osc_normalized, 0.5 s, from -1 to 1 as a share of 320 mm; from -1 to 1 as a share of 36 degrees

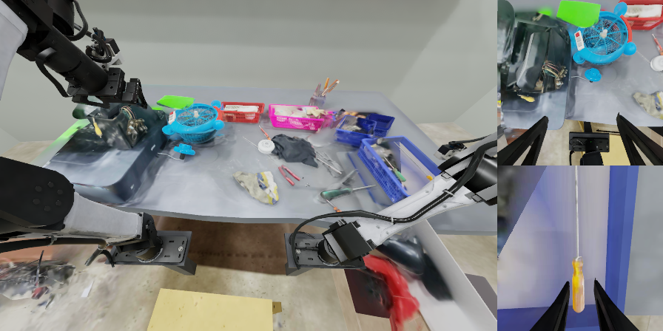R 209 -695 74, 28 -5 -96, 10 -99 8, 31. L 276 307 307, 48 0 -88, 2 -100 1, 92. Camera -113 -16 542, 63 -1 -77, 1 -100 2

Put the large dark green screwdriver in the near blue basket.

[0.012, -0.015, 0.200, -0.120, -0.053, -0.036, 0.24, 0.000, 0.000, 0.000, 0.000, 0.000, 0.000, -1.00]
